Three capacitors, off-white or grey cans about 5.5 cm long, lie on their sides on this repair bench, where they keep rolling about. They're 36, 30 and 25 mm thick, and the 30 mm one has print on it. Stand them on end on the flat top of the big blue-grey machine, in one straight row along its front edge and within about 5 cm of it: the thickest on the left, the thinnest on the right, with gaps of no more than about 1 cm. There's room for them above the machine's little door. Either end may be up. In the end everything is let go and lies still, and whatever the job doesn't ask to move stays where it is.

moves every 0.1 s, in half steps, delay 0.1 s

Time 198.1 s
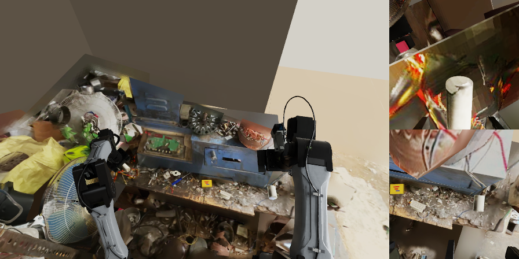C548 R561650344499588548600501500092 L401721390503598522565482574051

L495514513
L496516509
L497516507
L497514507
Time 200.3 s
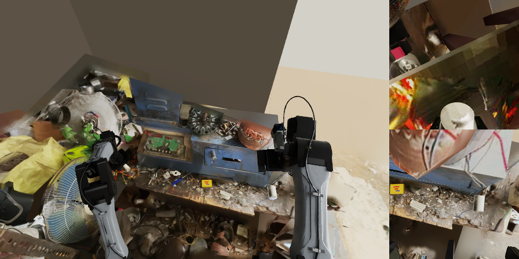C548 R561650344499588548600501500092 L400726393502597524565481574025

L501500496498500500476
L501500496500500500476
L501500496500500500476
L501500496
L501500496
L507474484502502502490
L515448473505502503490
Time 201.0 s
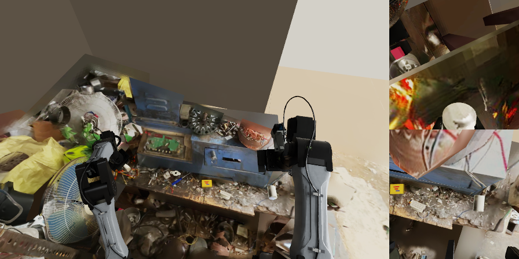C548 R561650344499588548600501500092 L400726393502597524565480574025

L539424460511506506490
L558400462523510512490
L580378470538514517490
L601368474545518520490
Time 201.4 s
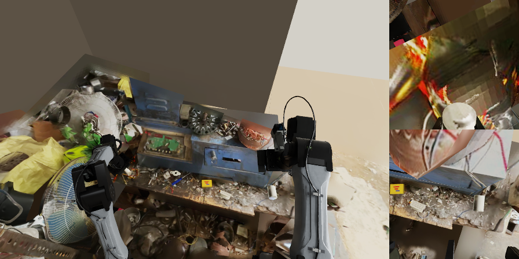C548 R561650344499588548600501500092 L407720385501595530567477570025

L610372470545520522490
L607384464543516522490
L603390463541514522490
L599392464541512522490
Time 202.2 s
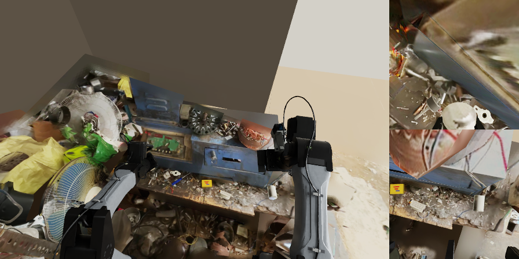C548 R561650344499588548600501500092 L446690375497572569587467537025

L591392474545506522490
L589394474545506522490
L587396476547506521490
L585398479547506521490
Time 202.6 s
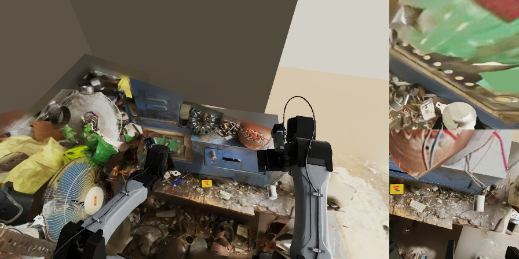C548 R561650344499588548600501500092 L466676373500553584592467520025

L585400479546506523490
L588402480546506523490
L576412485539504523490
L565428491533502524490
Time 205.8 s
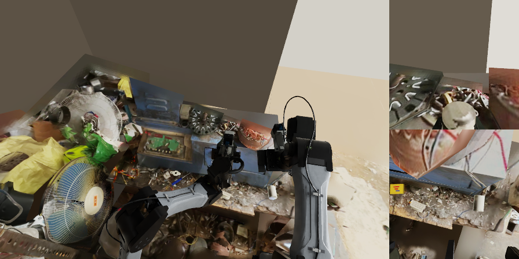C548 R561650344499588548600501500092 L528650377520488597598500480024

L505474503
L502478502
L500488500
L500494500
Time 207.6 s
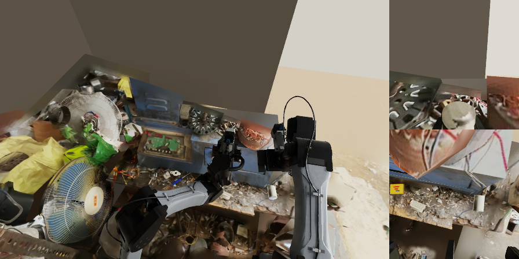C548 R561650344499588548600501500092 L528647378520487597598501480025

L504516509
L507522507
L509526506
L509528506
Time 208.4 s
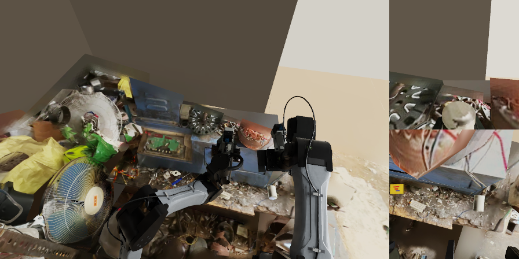C548 R561650344499588548600501500092 L528648379520485597598500480025

L507520503
L502512502
L500506500
hold
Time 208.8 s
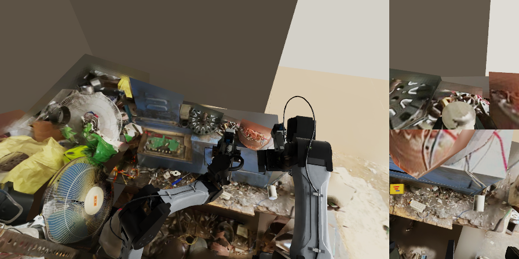C548 R561650344499588548600501500092 L528650380521486597598501479025

L500504500
L500504500
L500504500
L500504500
L500504500
L500504500
L500504500
L500504500
L500504500500498500522
L500504500500498500522
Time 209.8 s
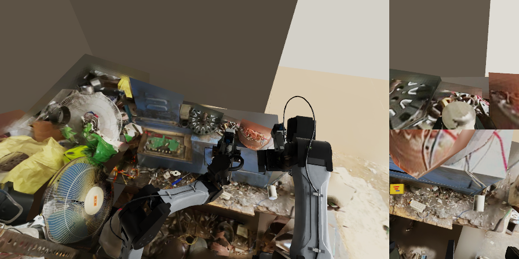C548 R561650344499588547600501500092 L528650380521486597598500479028

L500502500500498500517
hold
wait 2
R504520491506502499500 L493498477
R508540480512504500500 L491492453
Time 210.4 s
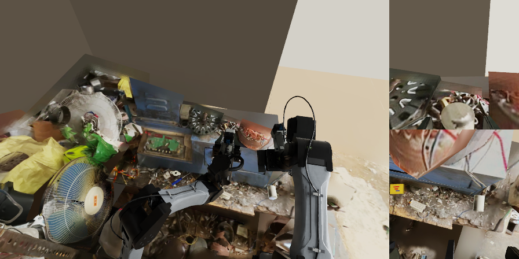C548 R562651345499588548600501500092 L528650380521486597598500479045

R510558469518504498494 L489496443497502505500
R514558467522504498494 L488480439497506505500
R512558469522502498500 L485464444501506504500
R512566477520500500490 L484474450500508508500
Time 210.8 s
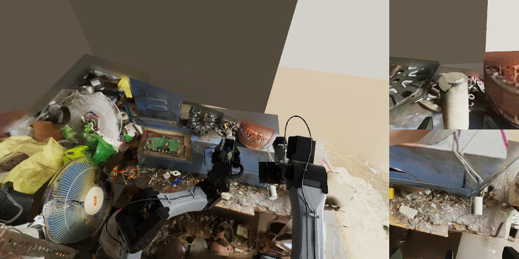C548 R565663340504582557600499494087 L527654373523490597597503477045

R513570483520500500490 L491494455495512517500
R511568485518498500495 L494504458494514520500
R510568490516496499490 L500502459494518520500
R512568498518496498490 L504502458492522522500
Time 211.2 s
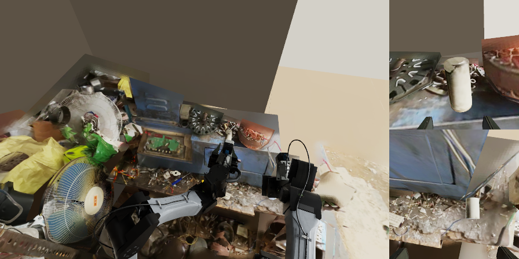C548 R569676338507576565600499491072 L525658369526499596596513474045

R512568500516496499495 L506502458494524522500
R512572500514496499493 L508502460494524520500
R513572504514496499493 L509508462492524522500
R513570504512496500500 L509510464492524522500
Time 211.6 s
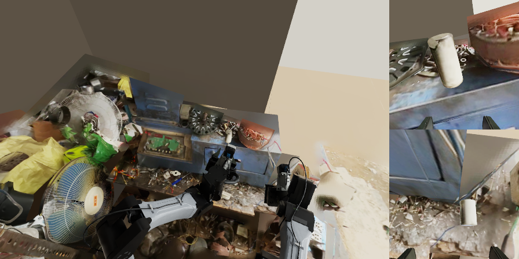C548 R573690339510570571599498488062 L525663366534511593591523465045

R513570504511496502500 L507508464494526522500
R513572505510494500500 L507510466494526522500
R511576504509494502500 L507510466494526522500
R510582500507494503500 L508512468492524522500
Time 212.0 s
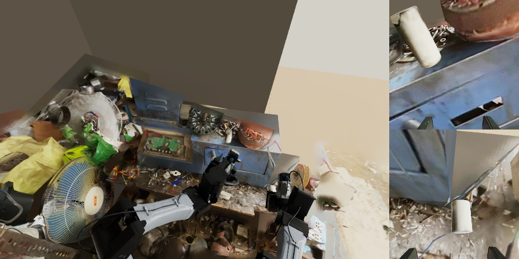C548 R577702340512564576599498487061 L527669362541522588582532453045

R512582500507494503500 L504512471492524522500
R510582498505494503500 L505508473494524520500
R499554496501494504500 L505510474493526524500
R491526496498492502500 L503514477489528527500
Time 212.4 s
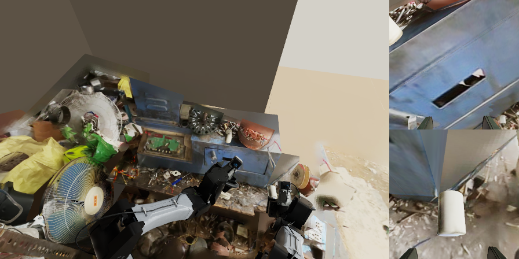C548 R580716340511563577599499486061 L527678358545537581571540442045

R495498503502492500500 L507512482489530529505
R497494505504494499500 L514500487491532526505
R497494505 L520498490493532524500
R499494504 L523512491491532526500
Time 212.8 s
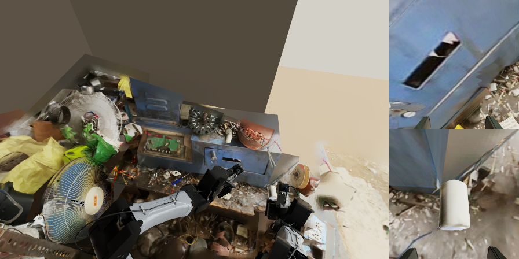C548 R580716339510563577599500487061 L526686355546555570554545429050

R498496502 L523526491488532531500
R498496502 L521532492486534531500
L521524494487534529500
L522520496487534529500
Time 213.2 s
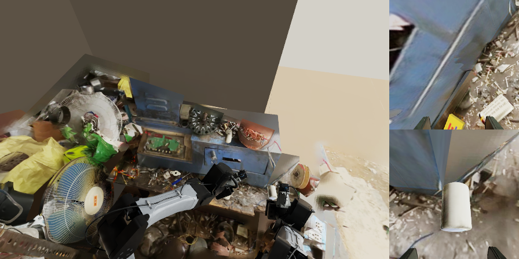C548 R579716340509562578599500489061 L527695353542572556533546417050

L522518496487532529500
L520520498487532529500
L520518498487532529500
L520518498487532529500
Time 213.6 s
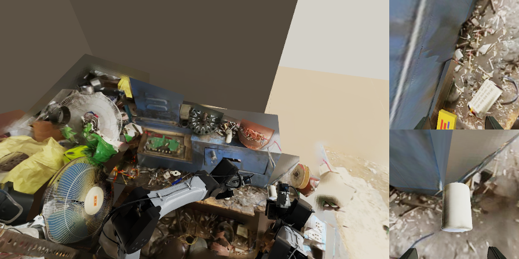C548 R579716340509562578599500489061 L528702351532585542511540409050

L520516498487532529500
L520514496487532527500
L519514494487532527500
L521510494487532525500
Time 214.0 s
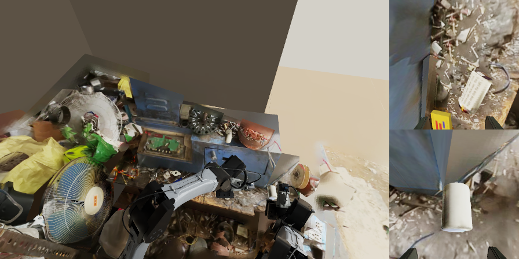C548 R579716340509562578599500489061 L528709350516595527489529405050

L522502496491526516500
L523498493493524514500
L518498488491524516500
L520500490491522516500
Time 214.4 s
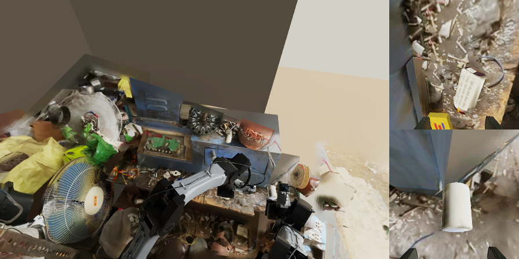C548 R579716340509562578599500489061 L528711350507598520478521405050

L520504488489524518500
L519504484490526520500
L518500488491524518500
L517496493498518509500
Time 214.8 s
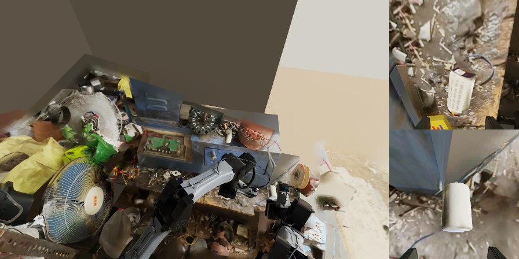C548 R579716340509562578599500489061 L529713348496599511467509406050

L516492499502512502500
L512488498502508500500
L509488496502506500500
L507492494
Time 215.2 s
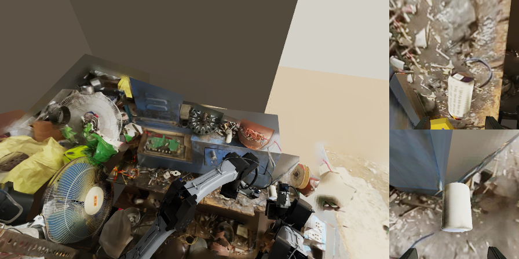C548 R579716340509562578599500489061 L530713348496599511465509407050

L507494494
L507494494
L505496497
hold
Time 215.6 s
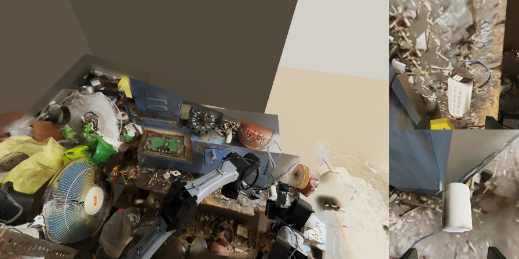C548 R579716340509562578599500489061 L531712347496599511463509408050

hold
hold
R506514517 L496522503
R510524531500498498500 L495538503
R507542527495500503500 L487552498498502502500
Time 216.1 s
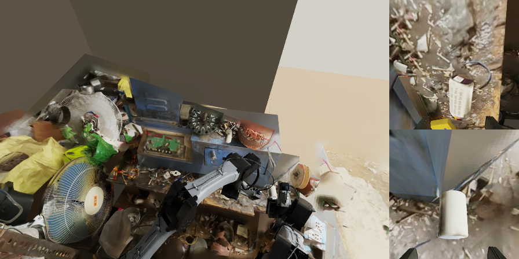C548 R581716342511559580599497489061 L532714348497599512462511408050

R500532520493498506500 L482542493495502505500
R500522522 L485530495
R501516526 L490524500
R501518526 L487528498
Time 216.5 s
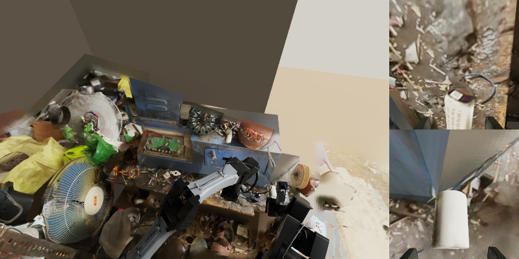C548 R582720345509561579599498490061 L531720348496599512461509409050

R500518520 L487528498
R500516518 L485528499
R500516518 L485530499
R500516520 L484532499
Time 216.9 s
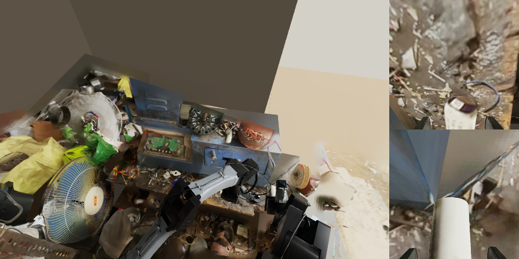C548 R582722348509561579600498490061 L531722348497599512460510409050

R501516516 L484528499
R500512510 L484524499
R500508508 L482522500
R497506507 L482520500
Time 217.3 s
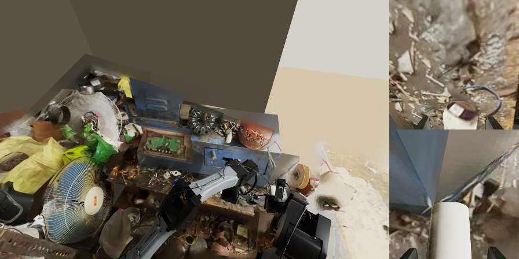C548 R582723349509561579599498490061 L531723348497599512460510409050

R497506507 L484520499
R497506507 L484520499
R499504504 L486514501
R501502504 L490508502
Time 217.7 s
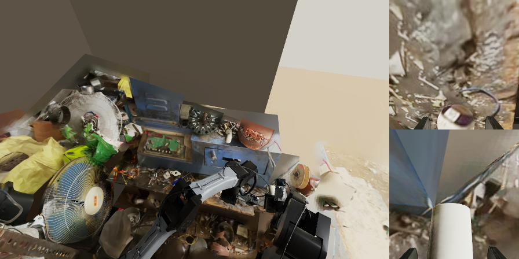C548 R582724350509562578599499490061 L530725348495599511460508409050

L495502503
hold
hold
hold
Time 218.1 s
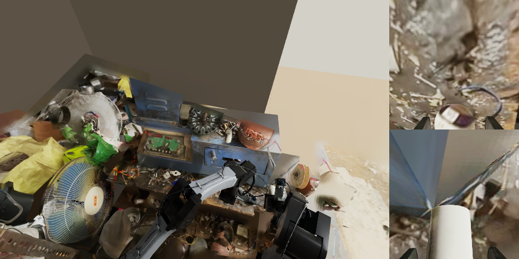C548 R582724350509562578599499490061 L529726348495599511461508408050

R500500500500500500460 L500498500502500500460
R500500500500500500460 L500498500502500500460
R500500500500500500460 L500496498500500500472
R500500500500500500465 L500496498500500500472
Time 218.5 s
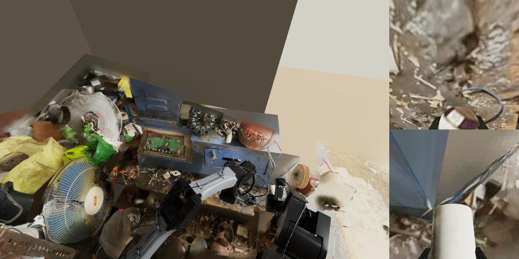C548 R582724350509562578599499490035 L529726348495599511461508408029

R500500500500500500465 L500496498500500500472
R500500500500500500465
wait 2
R496472491502498500490 L504472497499498496490
R494444483504496499490 L507446494500498492490
R492416479514490499490 L515428493500494480490
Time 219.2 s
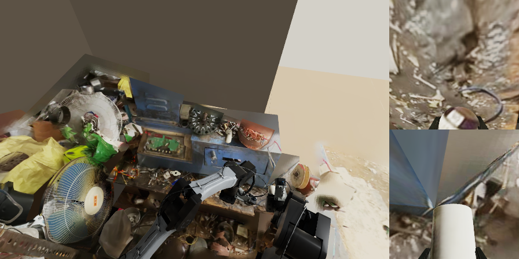C548 R580723348507565576599501490035 L528726347493599510461506408029

R494392491528482496490 L532408496503490465490
R493386493534472497490 L535392493503486453490
R485384495540464498490 L537388492501482445490
R479380496545456499490 L527388491497480444490
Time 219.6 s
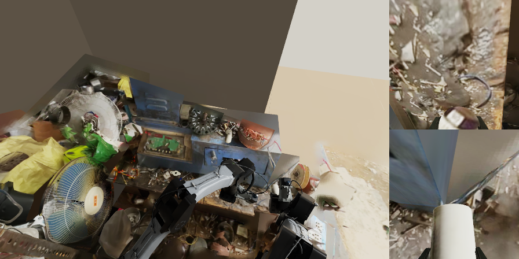C548 R581709345502556583600504495035 L531716347509599512466515407029

R471378496545452499490 L520388488494480442490
R466376495547450499490 L514382491492482442490
R465372491549450498490 L511374492492482442490
R465372487549452498490 L505368497492484440490
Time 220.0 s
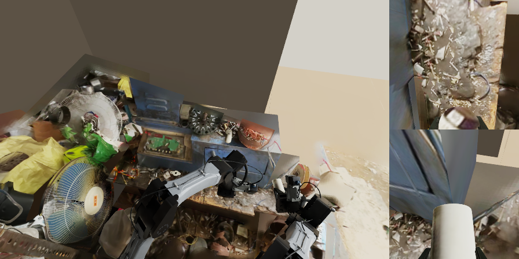C548 R579694344485540590599508513035 L532702347533593514481521404029

R464372485551452498490 L500364500492484440490
R469402488540462496490 L496368501493486444490
R473436489527474494490 L495374503494488448490
R480464490517484494490 L498394498493492456490
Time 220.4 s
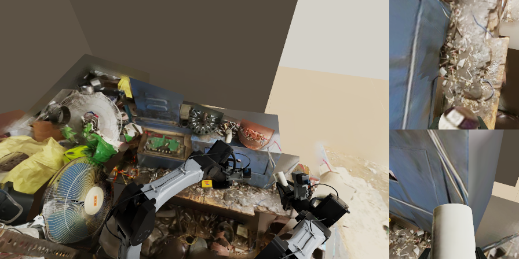C548 R577681344469525592595505530035 L530686349554582518497524403029

R488474490513490495490 L494398501493492456490
R492476491511492496490 L491396504495492454490
R492478491511494496490 L489402504496494458490
R495480495509496494490 L485394507496494458490
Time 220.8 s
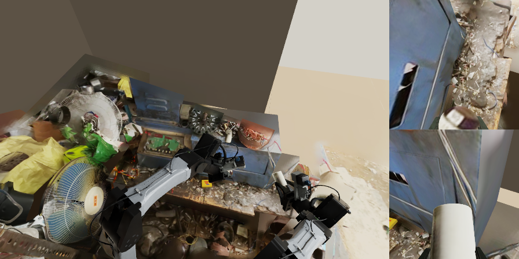C548 R576680343467522592594504533035 L527675353567571522508522403029

R495486497505498497490 L484392509495494456490
R500494500 L485404507496494460490
L482402510495494456490
L480400514495494454490
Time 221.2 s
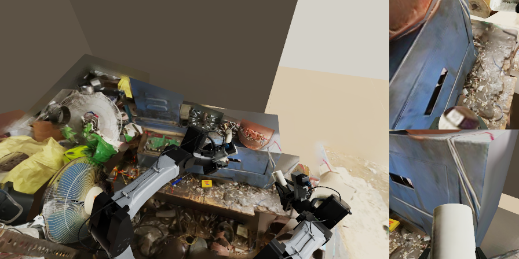C548 R575678342465520592594502535035 L524664357577558526518520404029

L482414510494496460490
L478414513494496458490
L475412519497496454490
L480428512495498464490
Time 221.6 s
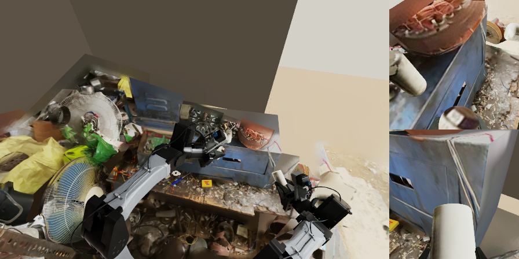C548 R575678342466520592594501535035 L520654365585540533528516405029

L476434515492498463490
L478434523496498458490
L479444517495498464490
L485462517490498469490
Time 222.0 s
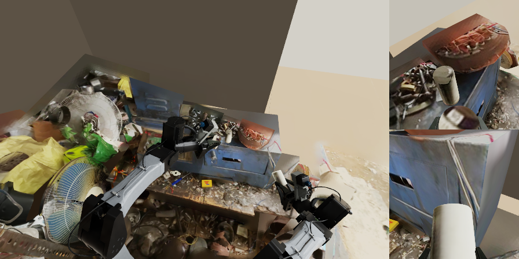C548 R575678342466520592594501535035 L515647372589524538536511407029

L498468519492500469490
L500474520493500473490
L508500519488502482490
L516518517488502490490
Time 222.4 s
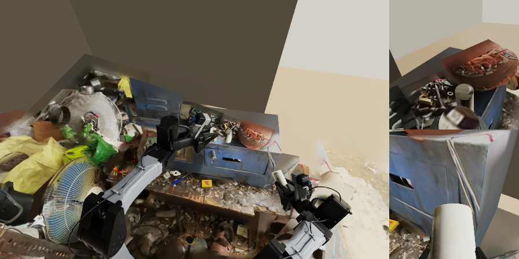C548 R575678342466520592594502535035 L515642375591511540540506409029

L519518514491504494490
L518510511493504493490
L520504508497502495490
L522500508499502494490
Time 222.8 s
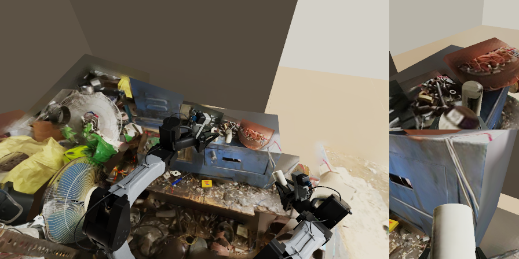C548 R575678343466520592594502534035 L516646378591511540540501409029

L522500508499502494490
L520500510
L517496505
L516490501
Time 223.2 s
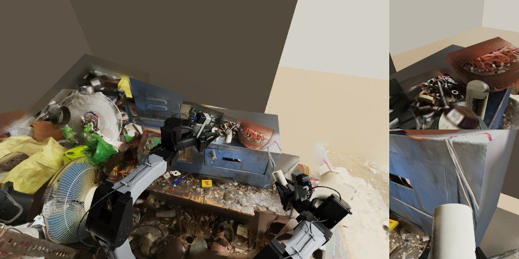C548 R575678343466520592594502534035 L517648379591511540541499409029

L514484499
L514484499503502495490
L514484499
L514486499
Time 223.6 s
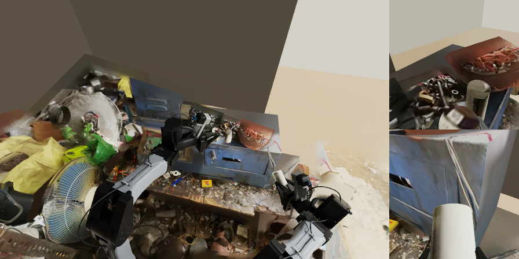C548 R575678343466520592594502534035 L517647379591510540540499409029

L512488500
L507488503
L503484504
L500480502
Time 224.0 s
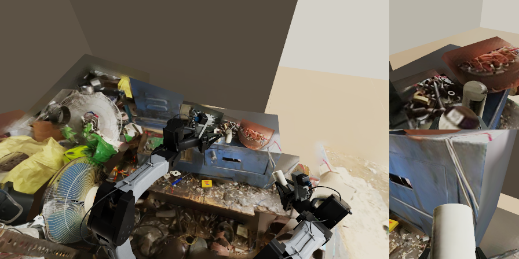C548 R575678343466520592594502534035 L519648379591510539540498408029

L500484500
L500492500
L500496500
hold
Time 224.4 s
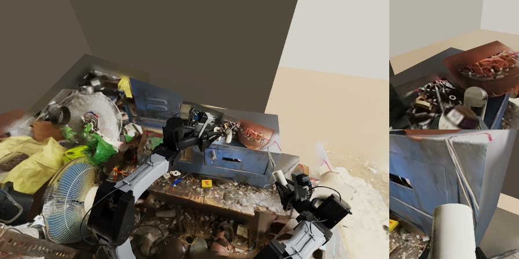C548 R575678343466520592594502534035 L519646379591509540540499408029

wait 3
L507504503
L511508504
L515512505
L516518507
